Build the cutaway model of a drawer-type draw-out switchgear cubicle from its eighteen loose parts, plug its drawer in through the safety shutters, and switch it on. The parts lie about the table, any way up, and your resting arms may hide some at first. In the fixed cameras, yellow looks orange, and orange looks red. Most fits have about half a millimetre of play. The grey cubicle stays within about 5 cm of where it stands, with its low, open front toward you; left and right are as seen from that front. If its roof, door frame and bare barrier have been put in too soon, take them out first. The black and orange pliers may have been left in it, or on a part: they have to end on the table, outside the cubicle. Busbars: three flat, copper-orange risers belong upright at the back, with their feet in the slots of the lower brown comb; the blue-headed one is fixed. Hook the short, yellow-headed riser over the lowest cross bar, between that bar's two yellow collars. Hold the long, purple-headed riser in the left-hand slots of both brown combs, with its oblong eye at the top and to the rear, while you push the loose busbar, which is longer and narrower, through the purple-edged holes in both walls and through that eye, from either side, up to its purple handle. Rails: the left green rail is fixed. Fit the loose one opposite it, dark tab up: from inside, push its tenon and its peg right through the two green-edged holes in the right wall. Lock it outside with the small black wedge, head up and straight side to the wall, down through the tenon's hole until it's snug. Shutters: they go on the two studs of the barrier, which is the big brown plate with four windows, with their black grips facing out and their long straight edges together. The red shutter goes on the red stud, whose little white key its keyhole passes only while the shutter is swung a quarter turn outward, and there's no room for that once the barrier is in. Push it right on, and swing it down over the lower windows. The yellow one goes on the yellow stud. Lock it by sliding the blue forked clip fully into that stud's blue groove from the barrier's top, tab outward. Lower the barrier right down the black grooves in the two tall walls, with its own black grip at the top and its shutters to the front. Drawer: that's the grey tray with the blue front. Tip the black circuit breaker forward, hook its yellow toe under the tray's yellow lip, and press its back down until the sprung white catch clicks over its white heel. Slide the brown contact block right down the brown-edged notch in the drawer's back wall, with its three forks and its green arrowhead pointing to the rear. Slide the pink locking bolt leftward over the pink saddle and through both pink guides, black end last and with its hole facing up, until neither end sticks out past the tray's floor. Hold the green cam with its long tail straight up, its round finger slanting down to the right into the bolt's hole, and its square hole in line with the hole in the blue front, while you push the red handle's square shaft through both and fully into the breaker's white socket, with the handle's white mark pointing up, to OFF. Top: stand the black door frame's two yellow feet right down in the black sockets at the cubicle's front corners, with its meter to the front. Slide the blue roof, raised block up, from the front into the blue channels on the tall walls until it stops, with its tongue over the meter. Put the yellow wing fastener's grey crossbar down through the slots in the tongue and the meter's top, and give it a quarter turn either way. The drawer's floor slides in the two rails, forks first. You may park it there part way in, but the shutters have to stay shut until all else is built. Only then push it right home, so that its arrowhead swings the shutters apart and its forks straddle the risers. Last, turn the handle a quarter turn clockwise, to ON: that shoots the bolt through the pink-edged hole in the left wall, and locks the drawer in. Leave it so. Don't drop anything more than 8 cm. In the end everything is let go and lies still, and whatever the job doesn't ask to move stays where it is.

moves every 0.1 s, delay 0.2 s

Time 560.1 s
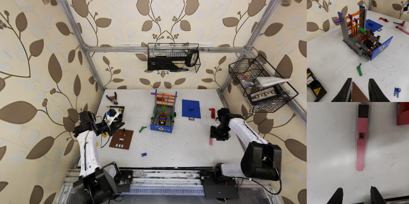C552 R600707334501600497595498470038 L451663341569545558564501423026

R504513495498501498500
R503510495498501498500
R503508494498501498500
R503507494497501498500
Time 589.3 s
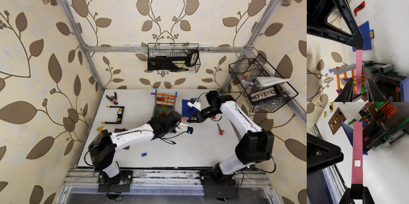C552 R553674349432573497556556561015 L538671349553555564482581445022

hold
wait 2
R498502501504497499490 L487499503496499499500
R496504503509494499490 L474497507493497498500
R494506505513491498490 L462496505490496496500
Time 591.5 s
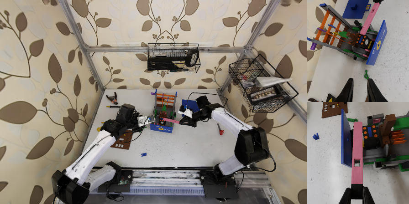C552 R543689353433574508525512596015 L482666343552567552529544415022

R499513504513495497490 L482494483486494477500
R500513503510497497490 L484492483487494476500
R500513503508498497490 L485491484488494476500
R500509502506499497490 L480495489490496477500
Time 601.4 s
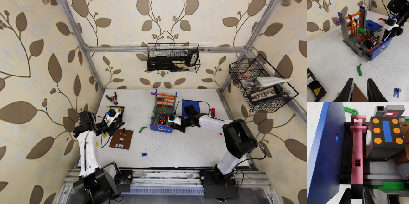C552 R529708356434574514518498598015 L451663341569544558564501423022

R492499501
R494499501
R496499501
R497499501
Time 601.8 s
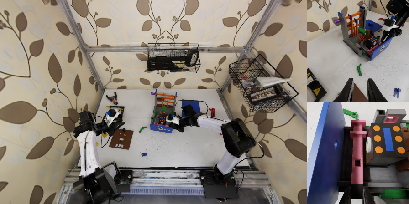C552 R527708356434574514518498598015 L451663341569544558564501423022

R498499501
hold
hold
hold
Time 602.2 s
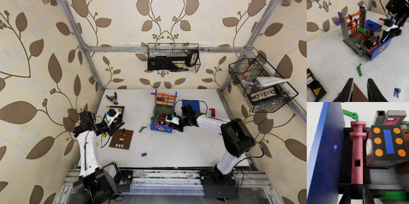C552 R527708356434574514518498598015 L451663341569544558564501423022

hold
R499499500500500500514
R499499500500500500506
hold
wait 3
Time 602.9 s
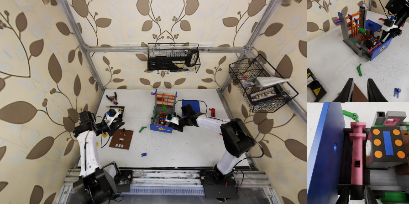C552 R526708356434574514518498598021 L451663341569544558564501423022

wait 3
R503497500
R506493500500499501500
R509489498
R512485496500498503500
R514482496501499502500
R516479497502500501500
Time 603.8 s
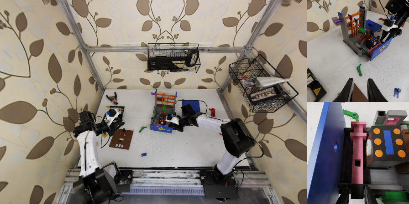C552 R527708356435575513519499598021 L451663341569544558564501423022

R511481497
R507486497
R504490498
R504491499
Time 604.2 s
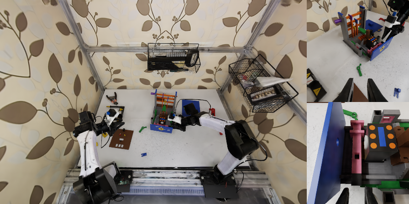C552 R530705356435575514520499598021 L451663341569544558564501423022

R504491499502498502500
R503491500502498502500
R502491500502499502500
R500492499
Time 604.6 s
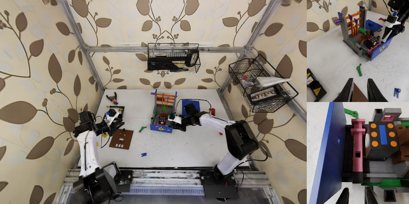C552 R531704355435575513519499598021 L451663341569544558564501423022

R499495499
hold
hold
R501502500
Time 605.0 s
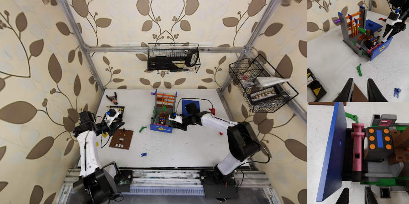C552 R531702355434574514518498598021 L451663341569544558564501423022

R501502500
R501502500
R500502499
R500502499
R500502499
R500502499
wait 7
R504497500500501500500 L502507502495500502500
R507493500500502501500 L505513505491500503500
R516482500500505503500 L507523508484499505500
R524471500501508506500 L509529510480498507500
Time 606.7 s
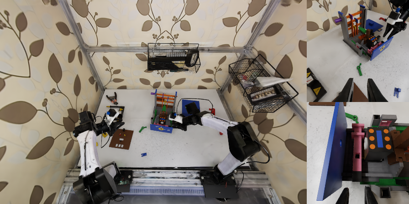C552 R531702355434574514519498598021 L451665342568547556564499423022

R529463496502510508500 L507530510480497508500
R530462493501511508500 L504528510481495509500
R528466490499510508500 L502525509484495510500
R527469488499510508500 L503524509485494510506
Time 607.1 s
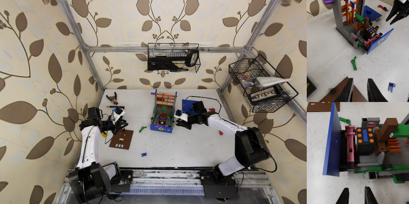C552 R541692356432569524529495596021 L455673345566561544563487424022

R528471485498510509500 L504524509486494511506
R527472482499510509500 L504524508486494511500
R527471480499511509500 L504524509487493512500
R526472478500511509500 L503524509488493513500
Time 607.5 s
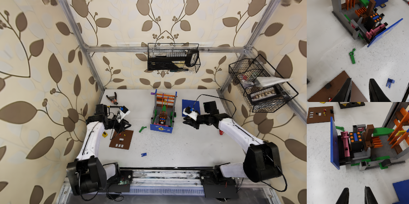C552 R551681354430563535541495591021 L458681347559573535566482427028

R525474477500511509500 L504524509489493514500
R524476474500511510500 L504524510490492515500
R523478472500512510500 L505524511491491516500
R521480471500511510500 L504523510492491515500
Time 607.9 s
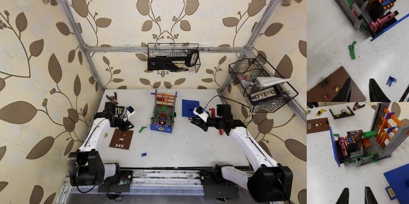C552 R560671348431555547553494585021 L462688349548583527571481432028

R518494468500509509500 L505523511494490517505
R516509465500508508500 L506524512495489519505
R511518468498505507500 L506520511497490517500
R514510483497502504500 L507523513499489518500
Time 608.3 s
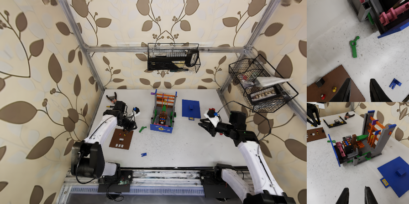C552 R568666341434548558563494577021 L465694350536591521576485436031

R517499497499499502500 L507524514501488518500
R516497503 L507521513501490516500
R512489505501496500500 L502519513502491511500
R507484505503495500500 L497515513503493507500
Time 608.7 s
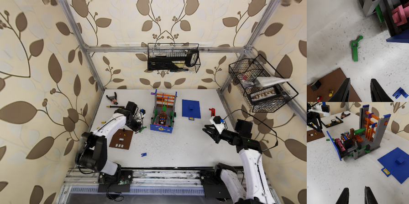C552 R575671336436547561569501572021 L471703352517597518581497441032

R507481506504496500500 L497514511504495504500
R506484505503497500500 L498515507503497503500
R504487503502497501500 L498516504501497502500
R504489503502498501500 L497514500500498502500
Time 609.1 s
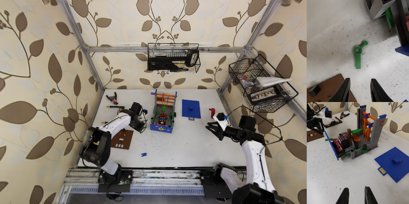C552 R578668339435547559567500574021 L472706355513597522583501445032

R504490504 L496511499499498503500
R504490504 L496508497499499503500
R504489505 L496508497499499503500
R504490504 L496507497
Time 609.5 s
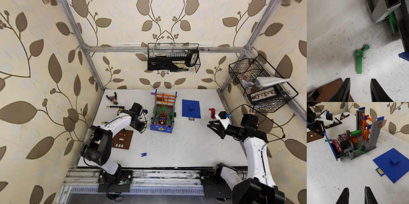C552 R580666340434547559567500574021 L472707356513597523584501446032

R502491502 L496507496
R500493500 L496507496
R499494500 L498506496
R499494500 L499503498
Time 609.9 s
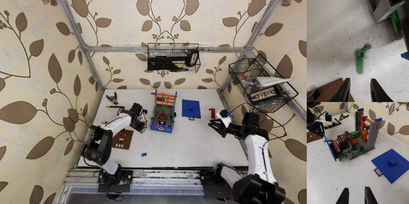C552 R581665341434547559567500574021 L471708356511597522584503446032

R499494500
R500494500
R500496500
hold
